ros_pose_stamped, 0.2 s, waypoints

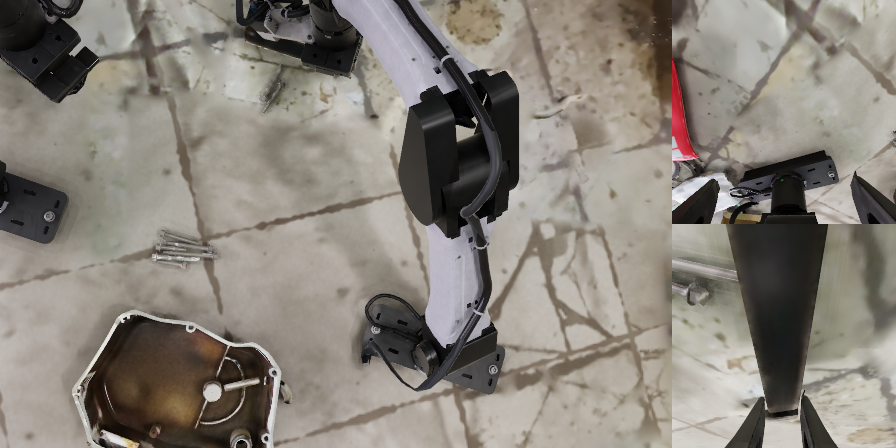R 329 -51 43, 2 -20 -98, 100 6 1, 22. L 156 259 163, 1 -1 -100, -35 -94 0, 91. Camera -20 -8 874, 16 -14 -98, 32 -93 18
right_pose: {position: {x: 0.3294, y: -0.0512, z: 0.0427}, orientation: {x: 0.682, y: 0.724, z: -0.065, w: 0.079}}
right_gripper: {position: 0.0223}
left_pose: {position: {x: 0.1561, y: 0.2589, z: 0.1631}, orientation: {x: 0.985, y: -0.175, z: 0.005, w: 0.002}}
left_gripper: {position: 0.0911}

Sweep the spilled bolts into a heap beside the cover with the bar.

right_pose: {position: {x: 0.3666, y: -0.0559, z: 0.0339}, orientation: {x: 0.665, y: 0.738, z: -0.074, w: 0.088}}
right_gripper: {position: 0.0000}
left_pose: {position: {x: 0.1563, y: 0.2589, z: 0.1629}, orientation: {x: 0.984, y: -0.175, z: 0.005, w: 0.003}}
left_gripper: {position: 0.0918}
